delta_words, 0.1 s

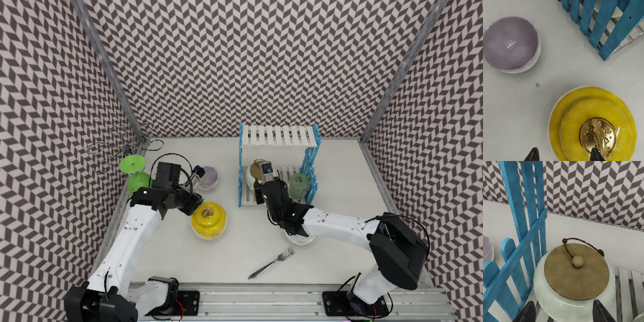R 79 700 497, -19 33 92, 97 -10 24, 45. L -157 702 415, 31 81 49, 82 2 -57, 40. Camera 882, 0 77 64, 100 0 0

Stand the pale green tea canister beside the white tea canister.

R right 7 down 5 away 27 tipnear 2 cw 9 tipleft 5 close 1 L right 25 up 5 away 56 tipnear 3 ccw 7 tipleft 4 close 1
